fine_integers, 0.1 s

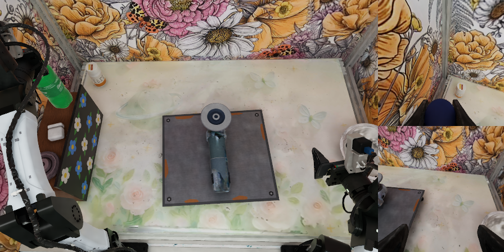R 265 -318 228, 93 16 -33, 18 -98 0, 93. L 473 504 387, 86 35 -37, 37 -93 -2, 31. Camera -2 34 910, 44 5 -89, 2 -100 -5
26547,-31763,22800,-24784,-2239,-17507,9268,47289,50389,38665,-23847,-4446,-16079,3103

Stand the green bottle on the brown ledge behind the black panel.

26445,-31925,22446,-24872,-1908,-17465,9280,46118,50366,39613,-23576,-4817,-16056,0
